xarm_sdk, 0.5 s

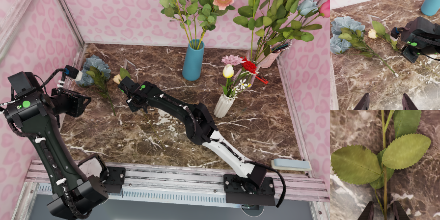R 339 193 14, 32 22 -92, 59 -81 1, 26. L 210 334 279, 65 -25 -72, -34 -94 1, 42. Camera -122 28 871, 46 3 -89, 6 -100 0
right.set_servo_cartesian([339.4, 193.0, 14.3, 179.5, -23.0, 36.3])
right.set_gripper_position(246)
left.set_servo_cartesian([209.9, 333.9, 279.4, 178.9, -44.3, -19.2])
left.set_gripper_position(392)

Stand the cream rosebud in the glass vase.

right.set_servo_cartesian([341.3, 191.7, 14.4, 178.9, -23.2, 36.2])
right.set_gripper_position(0)
left.set_servo_cartesian([209.8, 333.6, 279.4, 178.8, -44.3, -19.1])
left.set_gripper_position(386)
